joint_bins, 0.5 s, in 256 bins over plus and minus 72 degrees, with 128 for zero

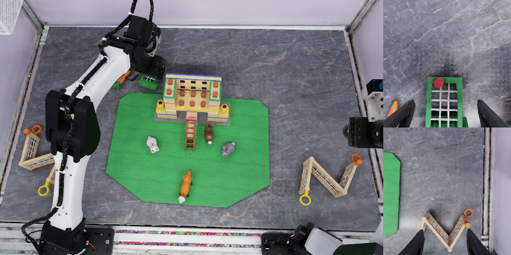R joints -28 75 73 -67 -11 -27, 267 -410 198, 41 0 -91, 0 -100 0, 52. L joints -18 139 121 -48 0 1, 540 133 46, 38 -13 -91, -31 -95 0, 79. Camera -1 -28 863, 38 3 -93, 3 -100 -2

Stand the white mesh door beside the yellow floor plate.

128 128 128 128 128 128 147 128 129 130 126 128 128 223
